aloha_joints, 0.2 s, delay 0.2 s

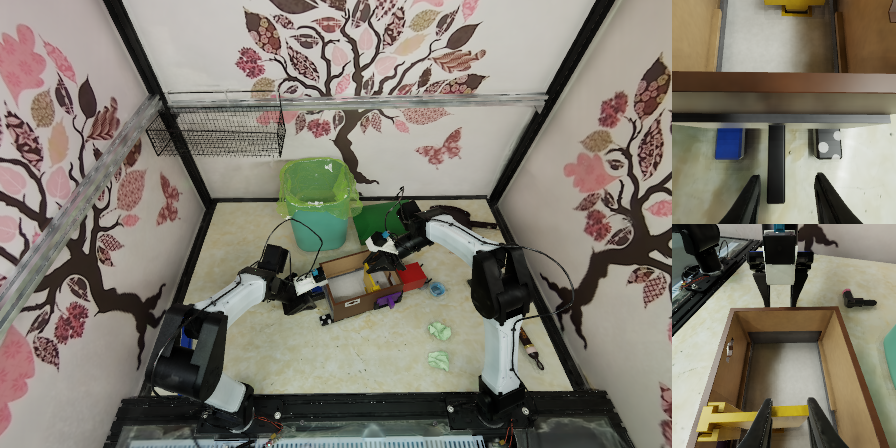R joints 19 120 95 -60 -61 -84, 343 -32 145, -25 84 -48, 96 28 1, 26. L joints -15 88 48 -29 31 52, 281 142 68, 16 -57 -81, -96 -29 1, 39. Camera -124 62 889, 64 0 -76, -2 -100 -1
[-0.254, 1.535, 0.836, -0.508, 0.544, 0.912, 0.43, 0.335, 2.091, 1.659, -1.042, -1.068, -1.469, 0.28]

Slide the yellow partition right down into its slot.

[-0.254, 1.535, 0.847, -0.511, 0.553, 0.912, 0.43, 0.337, 2.101, 1.649, -1.034, -1.035, -1.470, 0.00]
